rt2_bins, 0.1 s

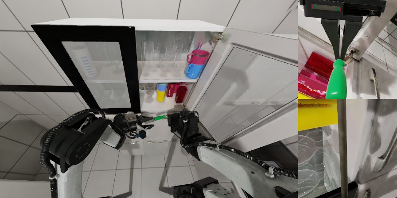R 352 -186 110, 86 16 -48, -47 -9 -88, 5. L 325 -76 100, 16 -99 -2, -56 -7 -83, 43. Camera 54 -21 582, 69 -9 -72, -11 -99 2

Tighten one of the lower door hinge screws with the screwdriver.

0 128 128 128 128 128 128 255 129 122 128 122 159 129 141
